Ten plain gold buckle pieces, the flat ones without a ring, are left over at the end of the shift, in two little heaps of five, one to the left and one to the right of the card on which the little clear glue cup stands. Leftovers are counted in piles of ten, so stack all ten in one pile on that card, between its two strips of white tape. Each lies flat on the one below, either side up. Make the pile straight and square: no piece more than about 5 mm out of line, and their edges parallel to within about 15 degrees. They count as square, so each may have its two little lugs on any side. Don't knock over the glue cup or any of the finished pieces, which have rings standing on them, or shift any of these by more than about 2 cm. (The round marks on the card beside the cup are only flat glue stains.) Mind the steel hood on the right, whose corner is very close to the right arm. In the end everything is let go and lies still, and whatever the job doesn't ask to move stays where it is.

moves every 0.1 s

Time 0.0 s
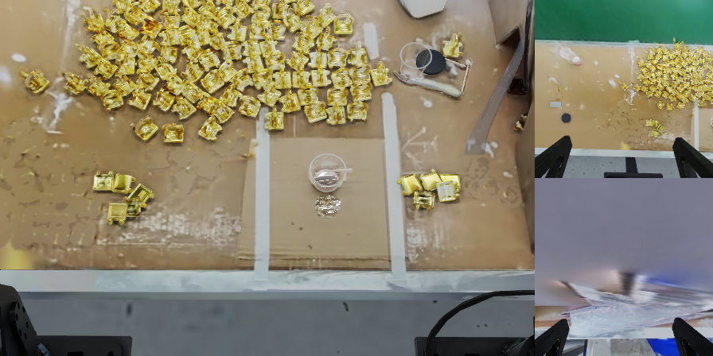C564 R631619309502556583600497499095 L425600351499588548600500502095

L502506499497508500460
L505511497495515500460
L511524494490529501460
L517536491486539502472
L523548487483549504482
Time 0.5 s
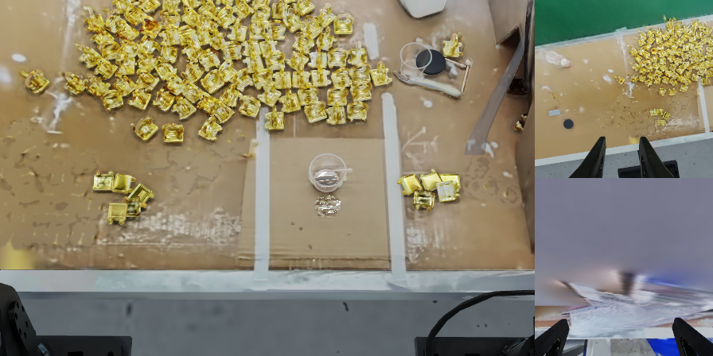C564 R631619309502556583600497499095 L427607350508592539597502476031

L528554484483555505500
L530558482484558507500
L533559481486559509500
L531561483489556510500
L527561486493553512500
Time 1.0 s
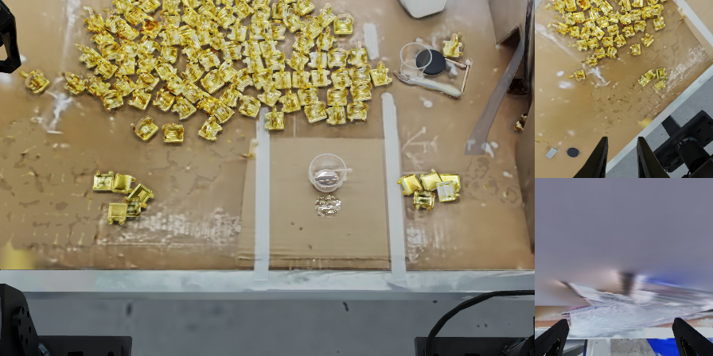C564 R631619309502556583600497499095 L439631342515599508560497420028

L522560489496546512500
L519558492498541511500
L515553495500534510500
L513550498501529509500
L511543500502522507500
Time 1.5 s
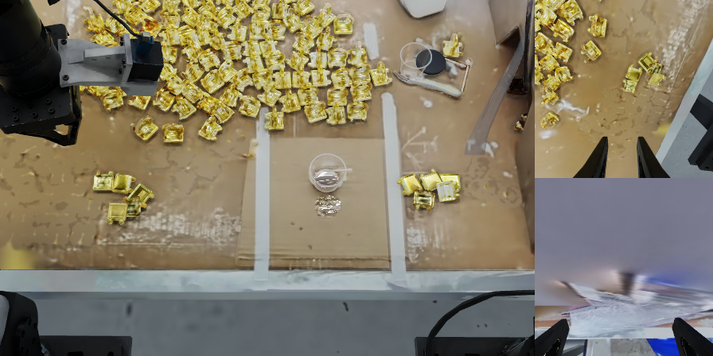C564 R631619309502556583600497499095 L446654337503600498516498401028

L509538501502518505500
L506530502502512503500
L505525501501509502500
L504520500500506502500
L503517499499504501500
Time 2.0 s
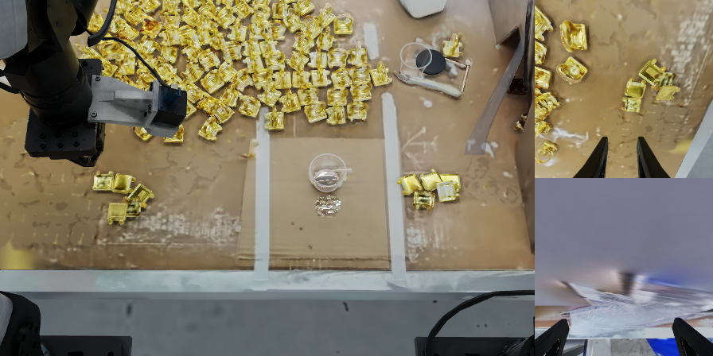C564 R631619309502556583600497499095 L449665337499600500503501400028

L502513498
L501511497
L501508495
L500507494497501500500
L500505493497501500500
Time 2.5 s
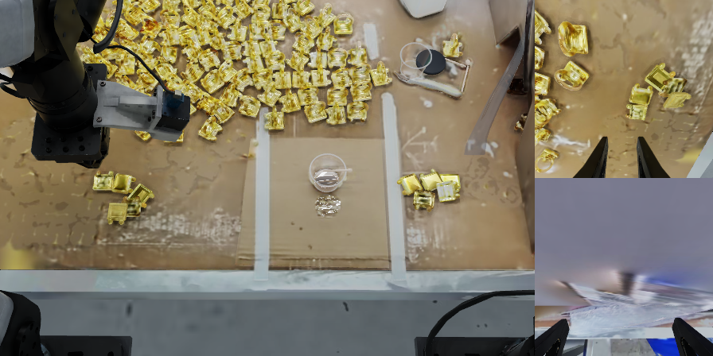C564 R631619309502556583600497499095 L449668338499600502502502400028

L500504493497501501500
L500504493496501501500
L500503493496501501500
L500503492496501500500
L501503492496501500500
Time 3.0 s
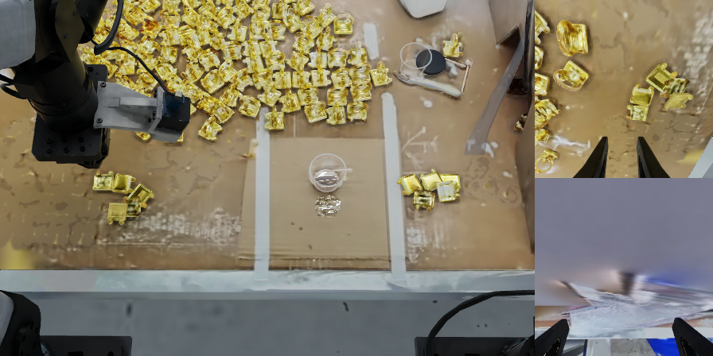C564 R631619309502556583600497499095 L449669339498600502502502400028

L501502492496501500500
L501502492496501500500
L501502492496501500500
L501502492496501500500
L501502492496501500500
L500502492496501500500
L500502493496501500500
L500502494497501500500
L500501495
L501501495
L501501495
L500501495
L500500496
L500500496
L500500496
L500500496
L500500496
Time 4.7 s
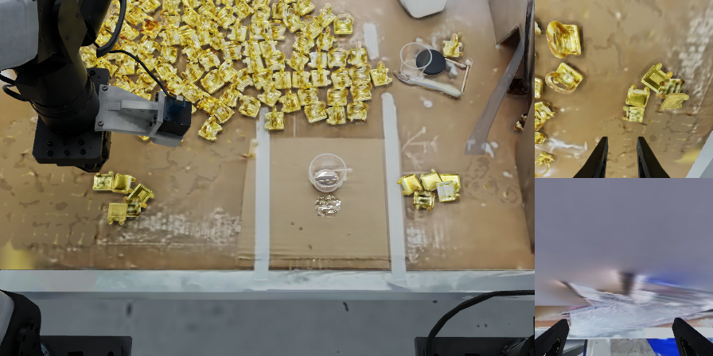C564 R631619309502556583600497499095 L449669338498600501501501400028

L500500496
L500500497
hold
hold
hold
L502505497500500499506
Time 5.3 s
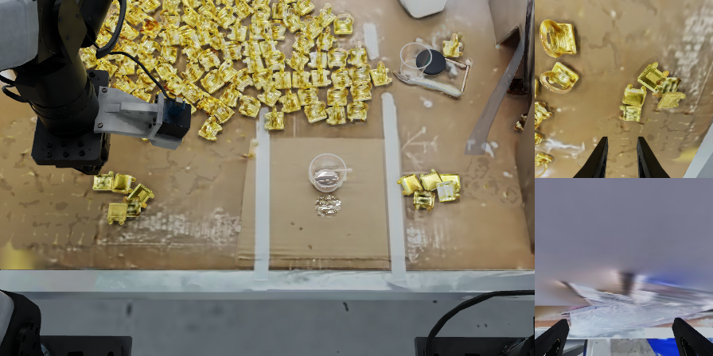C564 R631619309502556583600497499095 L449669337498600499501499400029

L503510495500501498506
L504512496
L505511500503501498500
L506509504504501498500
L505508505504500498500
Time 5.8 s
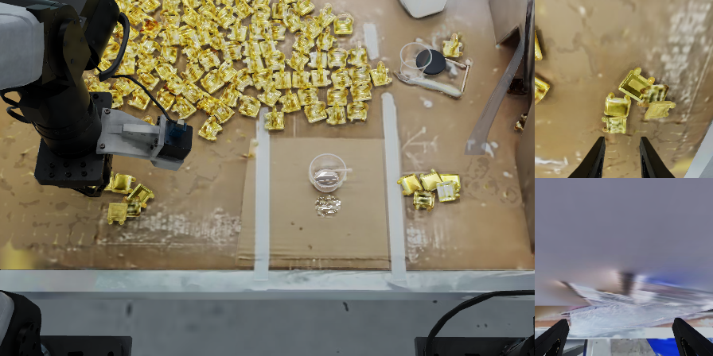C564 R631619309502556583600497499095 L449674333498600497499497400034

L505506507504500498500
L504505507504500498500
L504504507503500499500
L503502506503499499500
L503501506
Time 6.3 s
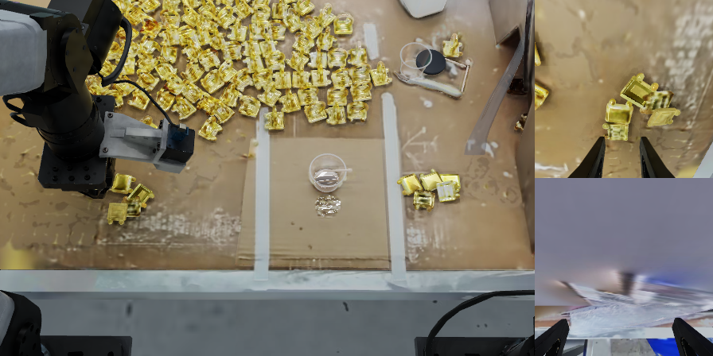C564 R631619309502556583600497499095 L449675333499600498499498400034

L502501506
L502501505
L502500505
L502500505
L502500505
L502500505
L502500505
L502500505
L502500504
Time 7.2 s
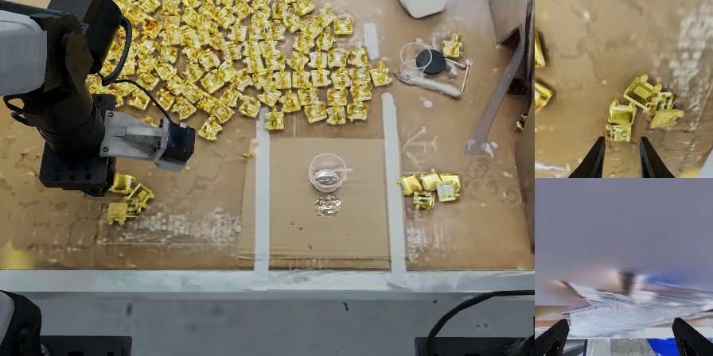C564 R631619309502556583600497499095 L450675334499600499499499400034

L502500503
L501500502
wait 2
L501502501
L501504501
L501506501
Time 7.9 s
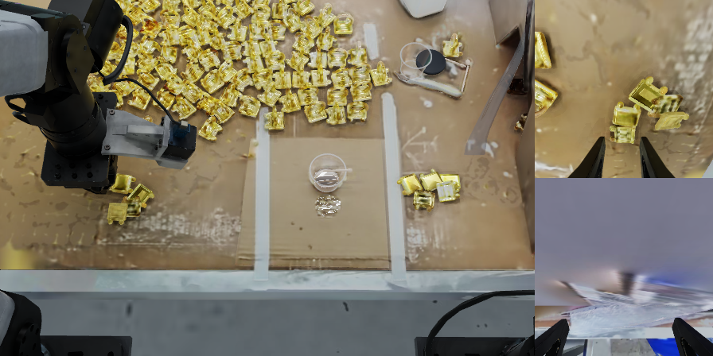C564 R631619309502556583600497499095 L450676335499600501499501400034

L501507500
L501506500
L501505501
L500504501
L500505501
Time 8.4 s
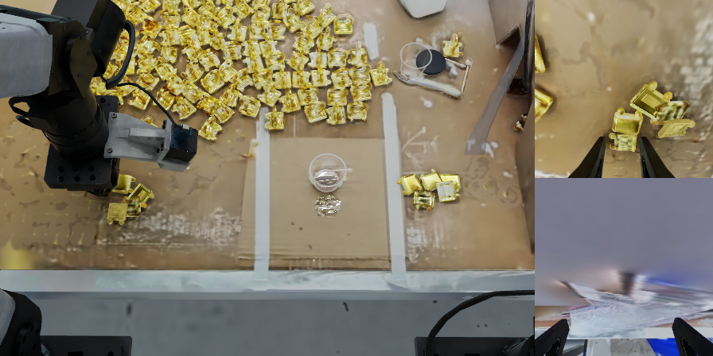C564 R631619309502556583600497499095 L450678335499600501499501400034

L500504500
L500504500
L500502500
hold
hold
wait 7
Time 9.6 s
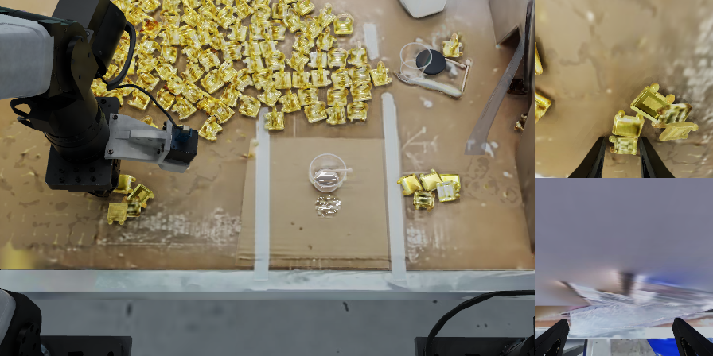C564 R631619309502556583600497499095 L450678335499600501499501400034

L500502499500499500476
L500502499500499500476
L500502500500500500487
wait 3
L501491504502500499506
L502480509504500499500
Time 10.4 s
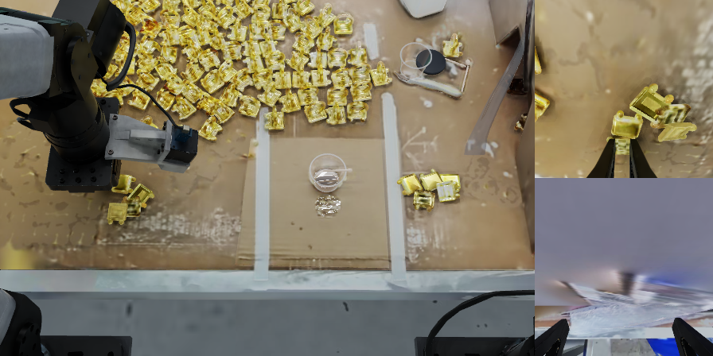C564 R631619309502556583600497499095 L450678335500600500500500400015

L504476507503500499500
L506473505502500499500
L514475497500500500500
L521479490498500501500
L532480487
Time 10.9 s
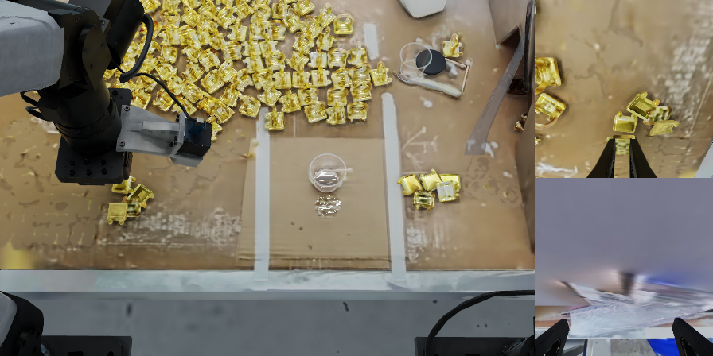C564 R631619309502556583600497499095 L455673334500600500498500400015

L539479489
L548480490501496500500
L554482490501495501500
L558487489500494501500
L558491488499493502500
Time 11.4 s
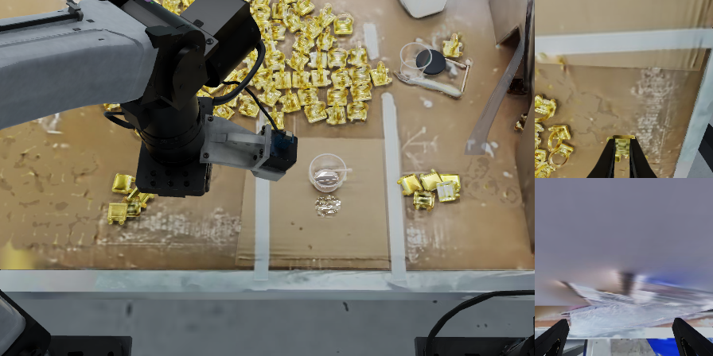C564 R631619309502556583600497499095 L478669329499600500494500400015

L555494488500493502500
L553494490501493501500
L547496492501493501500
L541496494501493501500
L530497497501494501500
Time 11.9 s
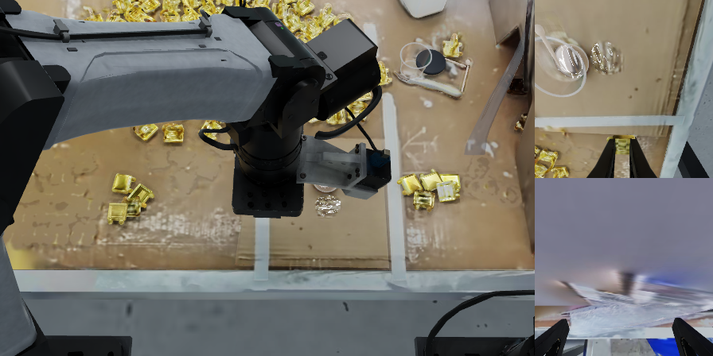C564 R631619309502556583600497499095 L499670324498600499497499400015

L523498498501496501500
L513499500501497501500
L508500502
L505501503
L505501504
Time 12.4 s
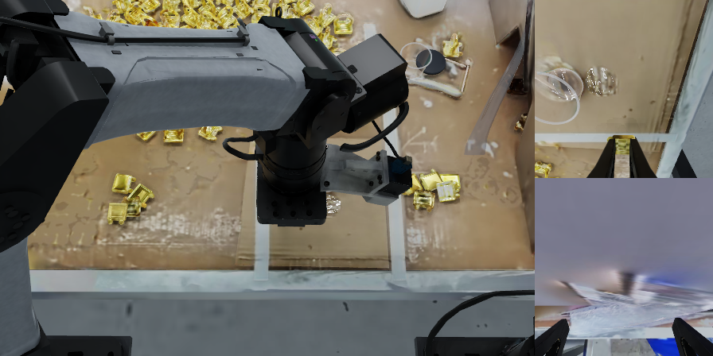C564 R631619309502556583600497499095 L502672322497600498500498400015

L505500504
L504500504
L503499504
L503499503
L502498503
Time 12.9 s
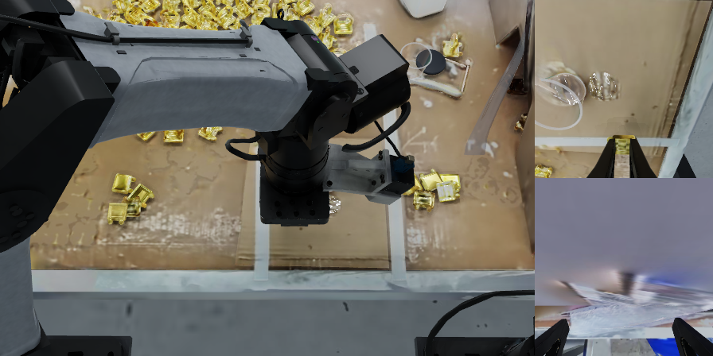C564 R631619309502556583600497499095 L503673323498600499501499400015

L501498502
L501498502
L501498502
L501498502
L501498502
L501498502
L501498503
L501498503
L501498503
L501498503
L501498503
L501498503
L501498502
L501498502
L501499501
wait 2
L503503501501502499500
L505507500501503498500
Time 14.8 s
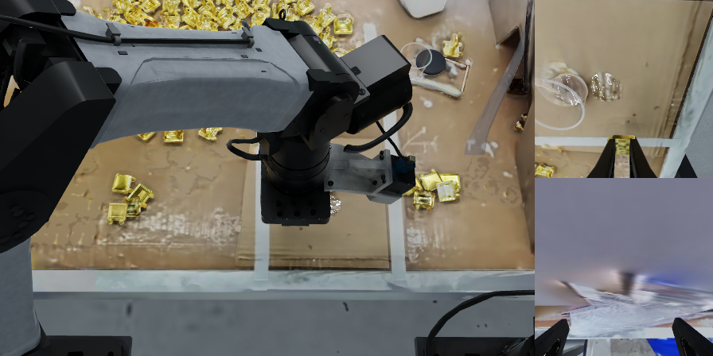C564 R631619309502556583600497499095 L504673323498600500500500400015

L506510500501504498500
L506512499500505498500
L503512498500505499500
L501512498500505499500
L499510497499504500500
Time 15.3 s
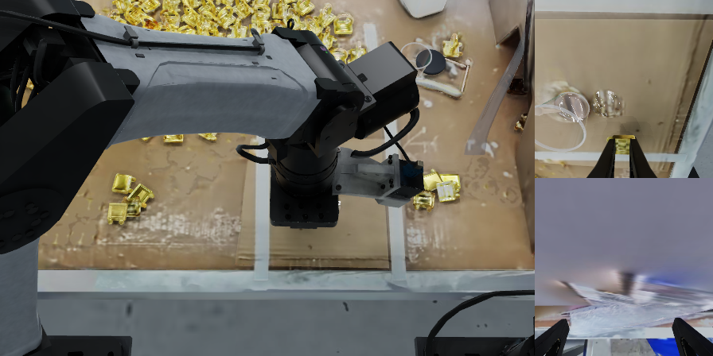C564 R631619309502556583600497499095 L506675324500600501498501400015

L497509497499504500500
L497508497499503500500
L497506497
L496506497
L496505496
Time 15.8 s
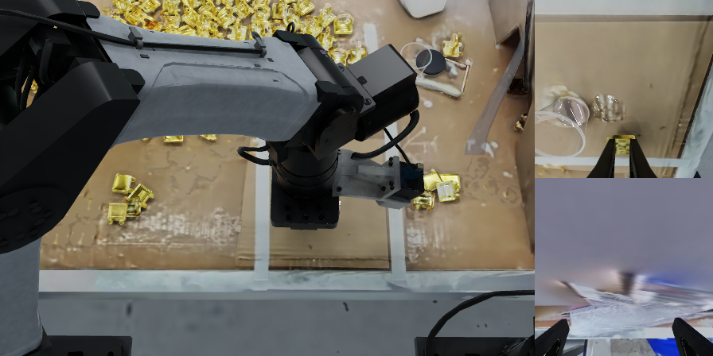C564 R631619309502556583600497499095 L507676324501600502497502400015

L496505496
L495505496
L496505496
L496505496
L495505496
L496505496
L496505496
L496505496
L495505496
L496505496499502501500
L496504496
L498503497
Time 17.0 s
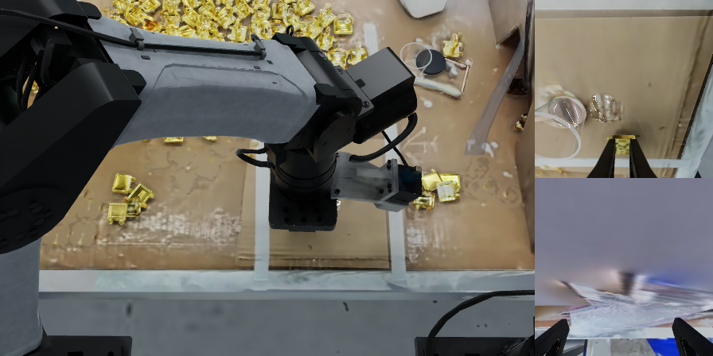C564 R631619309502556583600497499095 L506677324500600502496502400015

L498503497
L497503498
L497503498
L497503498
L497503498
L497503498
L497502498
L499501499
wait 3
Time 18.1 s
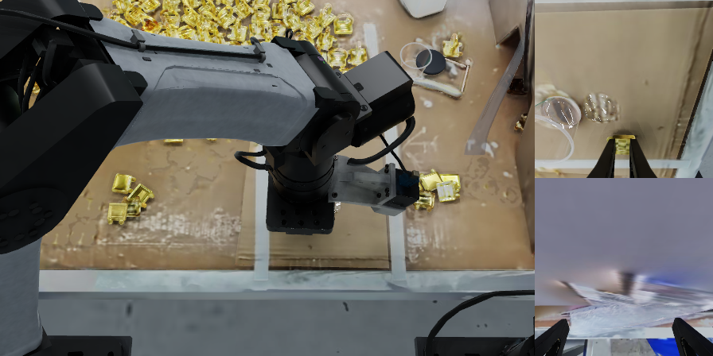C564 R631619309502556583600497499095 L505678323500600501495501400015

L500500500499501500521
L500500500499501500521
L500500500499500500512
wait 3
L504489502500500498500
L508478505501500496500
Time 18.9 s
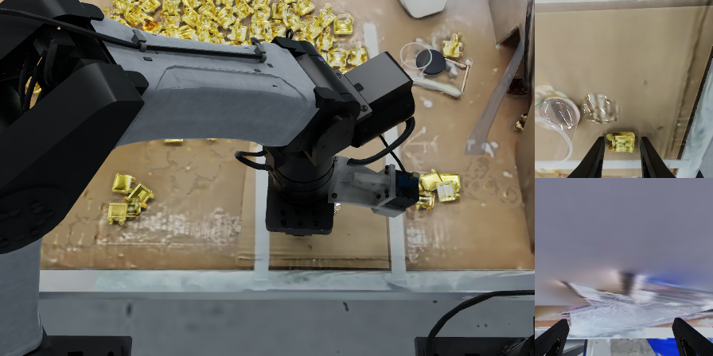C564 R631619309502556583600497499095 L505677323499600501494501400034

L504475504501500497500
L500473503501501498500
L487476502500503499500
L476478503500504500500
L465479507500504500493
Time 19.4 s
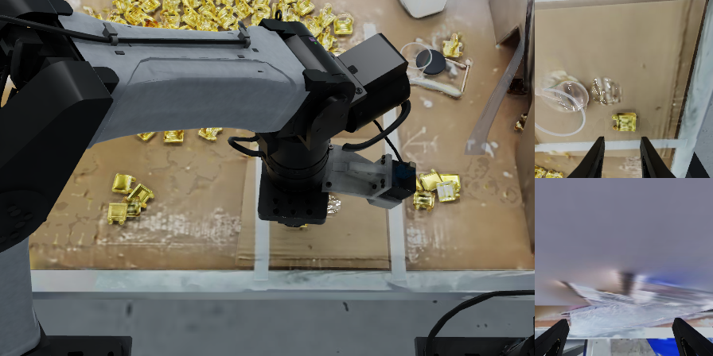C564 R631619309502556583600497499095 L502672324500600501492500400033

L455482508500505501493
L448484509500506501500
L444486511500507500500
L441488511500508500500
L440491512500508500500
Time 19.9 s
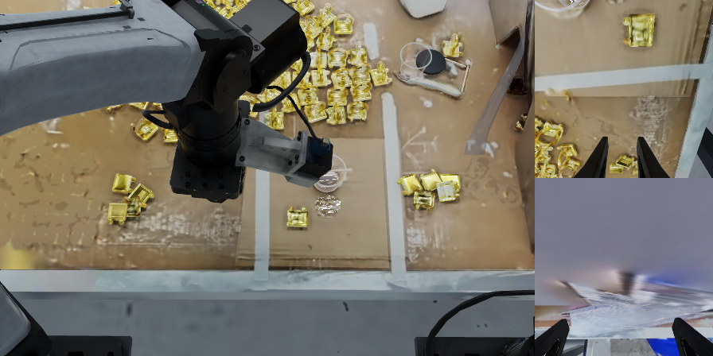C564 R631619309502556583600497499095 L481669329498600499490499401028

L442494510500509500500
L445496509501509500500
L453497507501509500500
L459497507501508500500
L470498506502507499500
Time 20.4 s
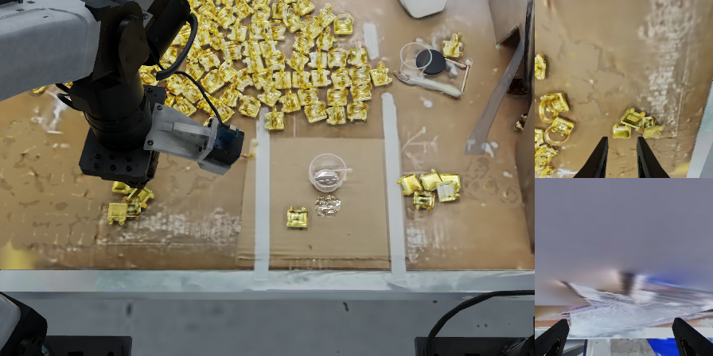C564 R631619309502556583600497499095 L460670333498600498486497401028

L476499505502506499500
L486501503502505499500
L492502503503504499500
L497502502503503499500
L498503501
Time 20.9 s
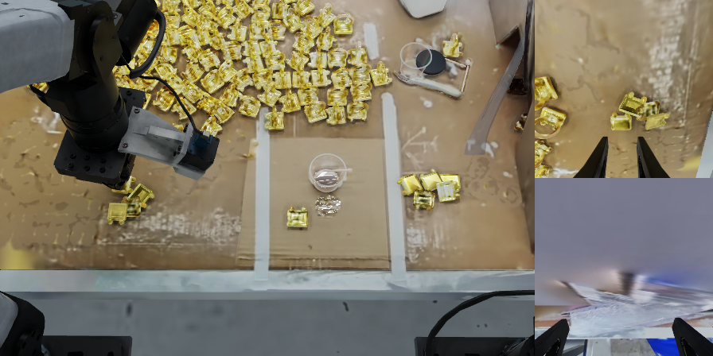C564 R631619309502556583600497499095 L456672333498600498481497402028

L498502502
L498501502
L498500502
L498499501
L498499500
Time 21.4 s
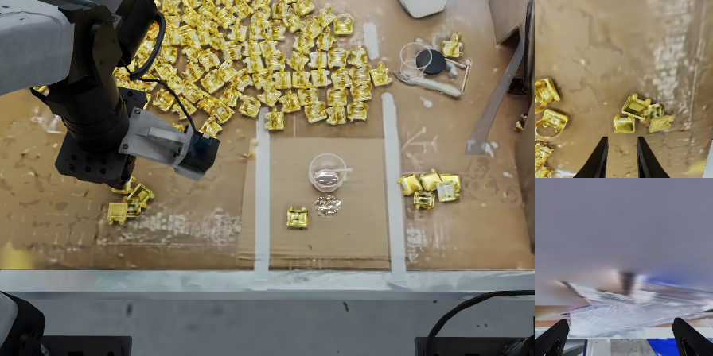C564 R631619309502556583600497499095 L456672334499600499480499402028

L498499499
L498499499
L498499499
L498499499
L498499499
L498499500
L498498501
L499498501
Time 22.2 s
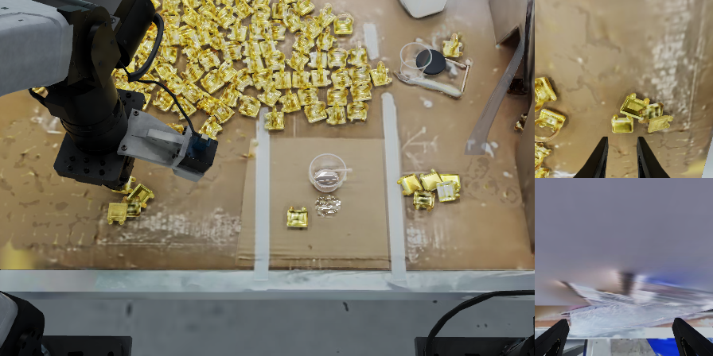C564 R631619309502556583600497499095 L455673334499600499481498402028

L499498501
L500498501
L500498501
L500498501
L500498501
L500498501
L500498501
L500498501
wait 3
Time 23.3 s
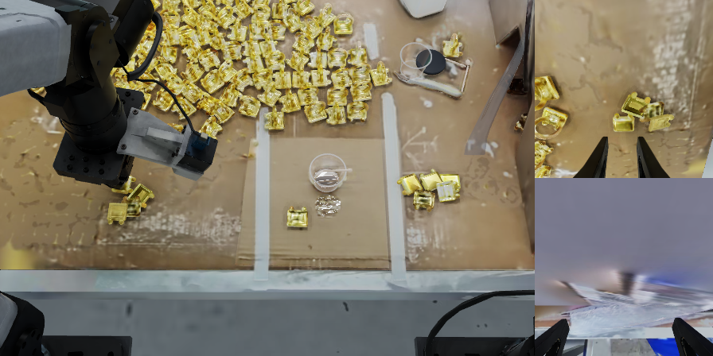C564 R631619309502556583600497499094 L455672334499600500481499402028

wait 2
L499504500500499500500
L499508500500498500500
L499511500500497499500
L500512500501497499500
L501512501500497499500
L501512501500497499500
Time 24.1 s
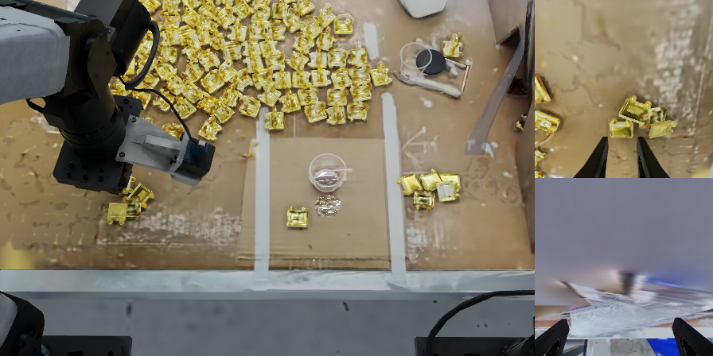C564 R631619309502556583600497499094 L455675334499600501482501402028

L502511502500497499500
L501512500499497500500
L501512499498497500500
L501511499498497500500
L501509499498498500500
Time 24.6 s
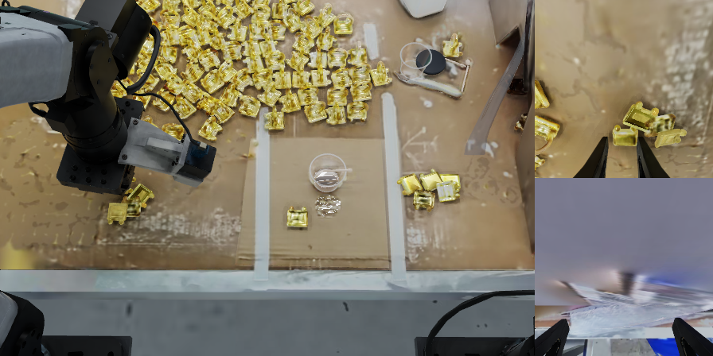C564 R631619309502556583600497499094 L455677334500600502482502402028

L501507498498498500500
L501506498498498500500
L501506497497498500500
L500506497497498500500
L500506497497498500500
L501506497497498500500
L501506497497498500500
L501506497497498500500
L501506497497498500500
L501505497498498500500
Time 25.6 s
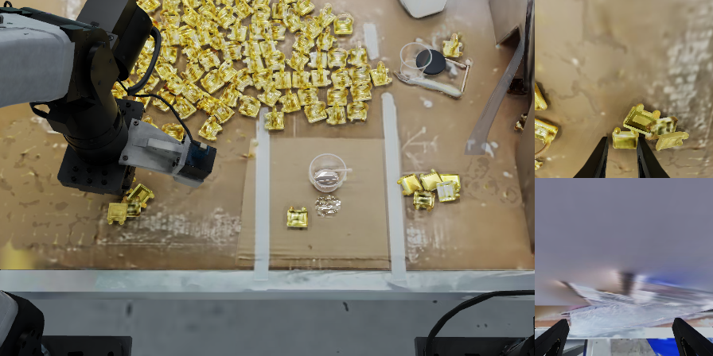C564 R631619309502556583600497499094 L455678334500600502483502402028

L501504498
L501502499
L501502499
L501502499
L501502499
L501502499
L501502499
L501502499
L501502499
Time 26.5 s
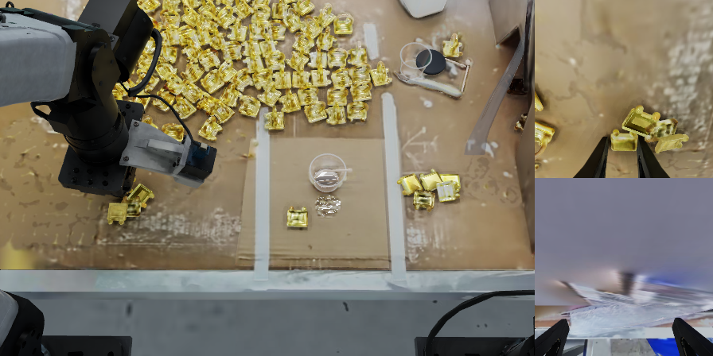C564 R631619309502556583600497499094 L455678334499600501484501401028

L501502499499500499482
L501502499499500499482
L501502499499500500490
L501501500500500500493
L501501501500500500494
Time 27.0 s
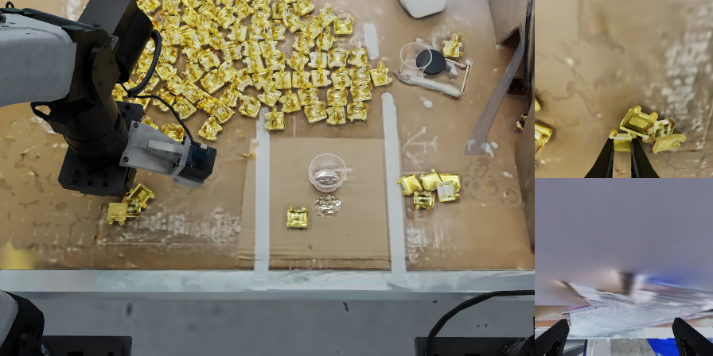C564 R631619309502556583600497499094 L455678334499600501484500401017

L501501501500500499494
L503491506502500499504
L505480510504500498500
L506475508503499499500
L508471505502498499490
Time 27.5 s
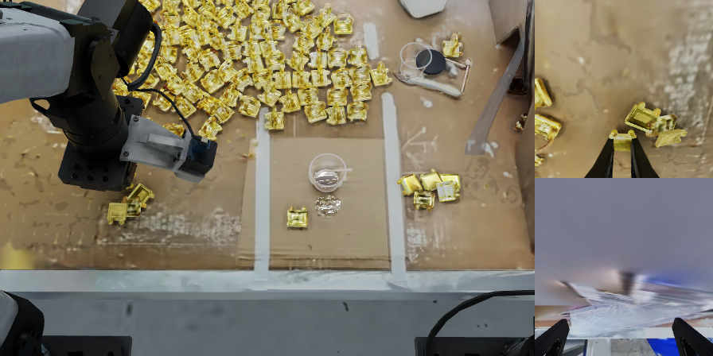C564 R631619309502556583600497499094 L455676335500600502485502401017

L514472497500497500504
L519475489497496501500
L530475486497495501500
L537474487499493501500
L546476488500492501500
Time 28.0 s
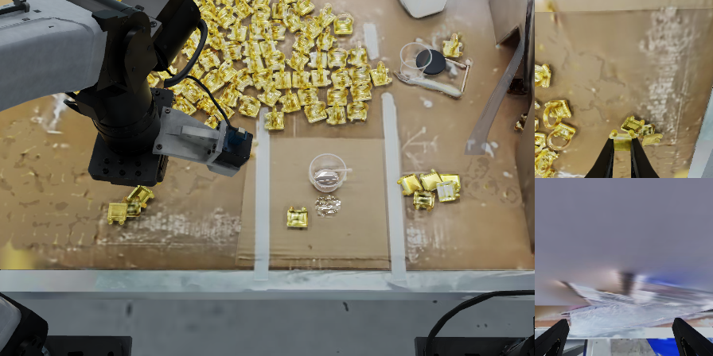C564 R631619309502556583600497499094 L466669332499600500488500401017

L550479488500491501500
L553485487499490501500
L553490487499489502500
L552494487499490502500
L551495488499491501500
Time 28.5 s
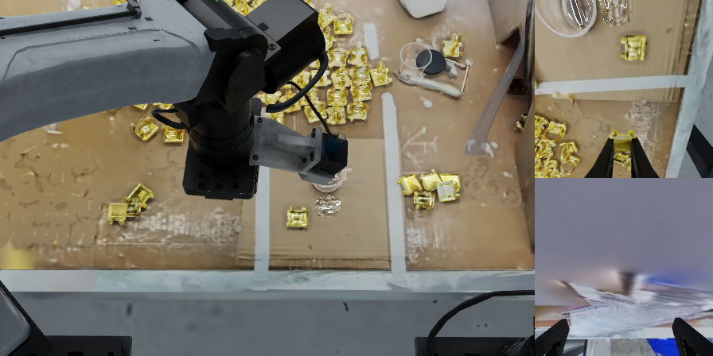C564 R631619309502556583600497499094 L489666327499600500493500400017

L544498491500492501500
L539500492500493501500
L530502494500494501500
L524502496501495501500
L515503499501497500500
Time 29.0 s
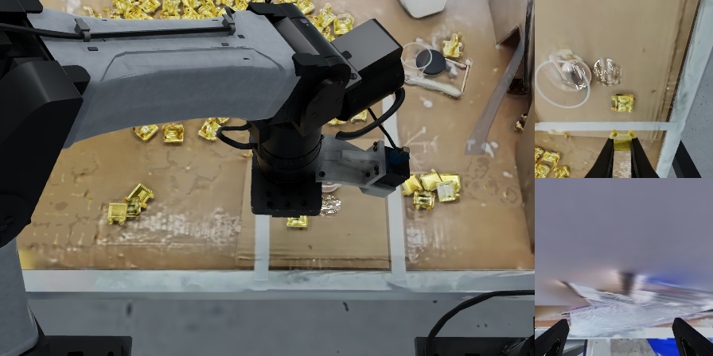C564 R631619309502556583600497499094 L501669323497600498499498400017

L511504501
L509503503
L508503503
L506503502
L505503501
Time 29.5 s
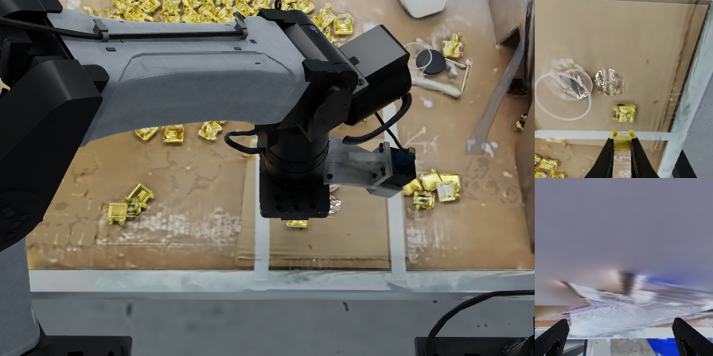C564 R631619309502556583600497499094 L503670324498600499501499400017

L504502500
L502502499
L502501499
L501501498
L501501498
L501501498
L501500498
L501500499
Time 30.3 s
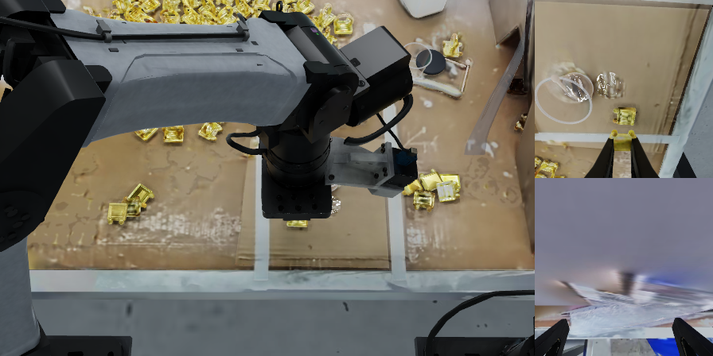C564 R631619309502556583600497499094 L504671324499600500501500400017

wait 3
L501504500501502500500
L502508500501503500500
L502511500501504499500
L502512500501505499500
L502510501501505499500
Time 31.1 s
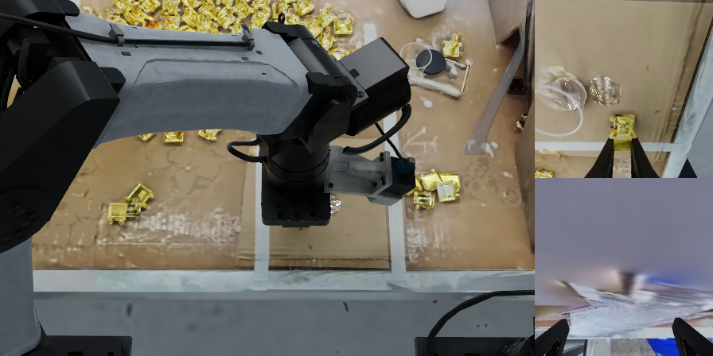C564 R631619309502556583600497499094 L504674323499600500500499400017

L504507501501505498500
L504506501501504498500
L502505501501504499500
L502503500500503499500
L502502500500503500500
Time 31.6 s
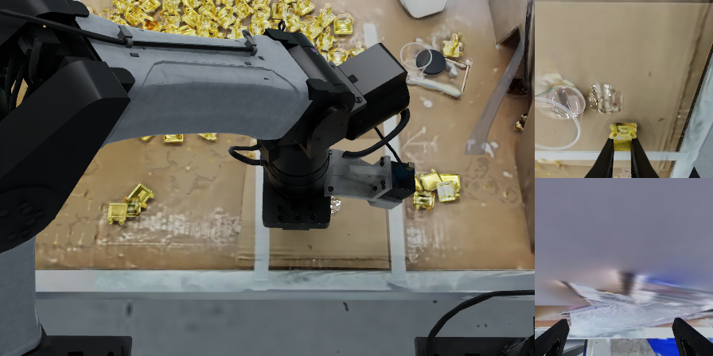C564 R631619309502556583600497499094 L504676324500600500498500400017

hold
hold
hold
hold
hold
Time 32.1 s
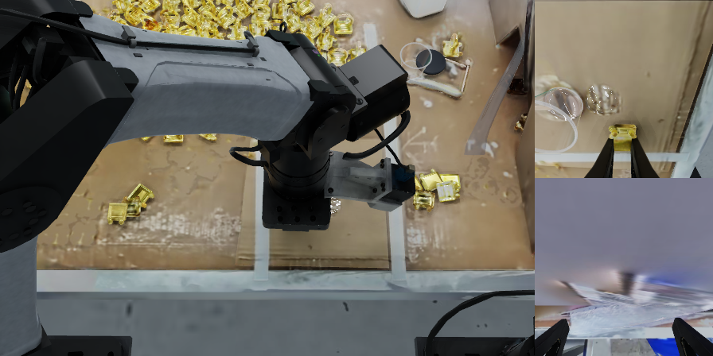C564 R631619309502556583600497499094 L504676324499600500497500400017

hold
hold
hold
L501499501500500499519
L501499501500500499519
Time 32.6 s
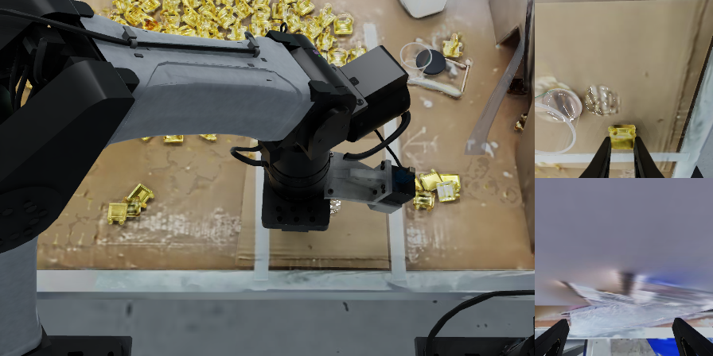C564 R631619309502556583600497499094 L504677323499600500495500400029

L501499501500500499512
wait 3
L505489503501499498500
L508478506502499496500
L504475505503500496500
L497475502503500496500
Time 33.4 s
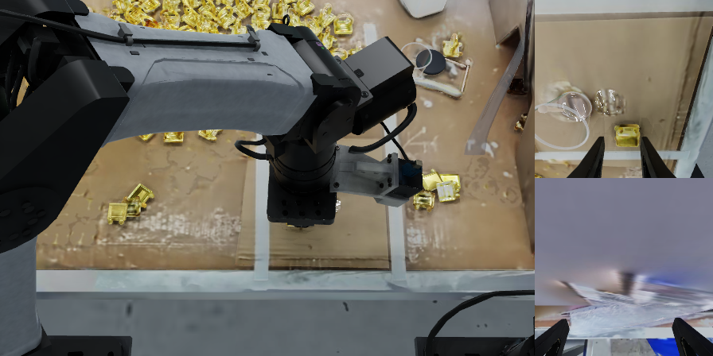C564 R631619309502556583600497499094 L506674325501600501495501400035

L483479498503500497500
L472483497504501497500
L459488497504501497493
L455488503506501495493
L451488507507501493500
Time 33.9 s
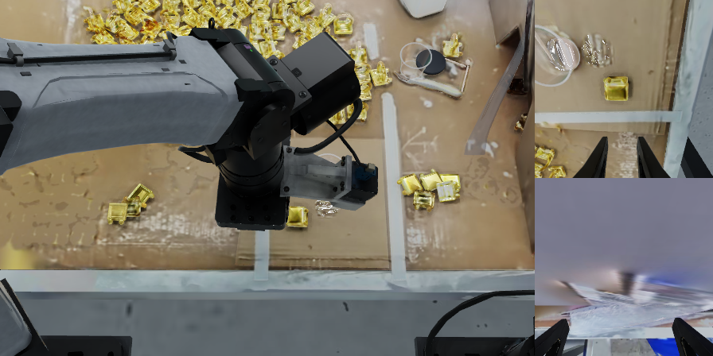C564 R631619309502556583600497499094 L493670322504600504494504400029

L450489508508503492500
L447492507508503492500
L446495506507504492500
L449498505506505493500
L452499504505506494500
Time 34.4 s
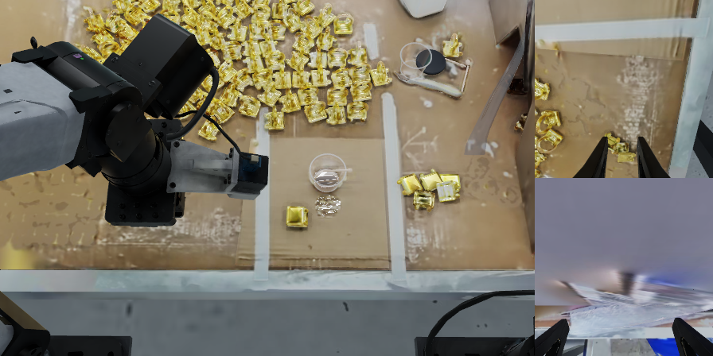C564 R631619309502556583600497499094 L469668324512599511497512401029

L460501502504507495500
L465502500504507496500
L474503498503507497500
L480503497502506498500
L489504498501505498500
